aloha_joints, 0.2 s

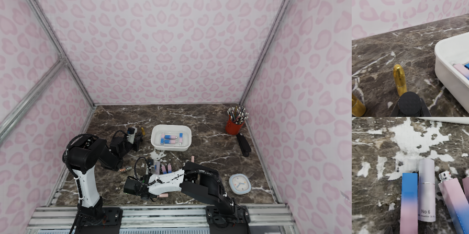R joints 78 117 73 -37 35 74, 172 59 22, 58 0 -81, 2 -100 1, 37. L joints -14 115 30 69 16 5, 419 158 57, 83 -49 -27, -50 -87 1, 19. Camera -115 -56 885, 64 -1 -77, -1 -100 1
[-0.237, 2.008, 0.528, 1.204, 0.286, 0.081, 0.20, 1.368, 2.041, 1.278, -0.654, 0.618, 1.299, 0.40]

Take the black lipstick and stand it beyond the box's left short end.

[-0.237, 2.008, 0.528, 1.204, 0.286, 0.081, 0.00, 1.362, 2.041, 1.270, -0.644, 0.607, 1.293, 0.41]
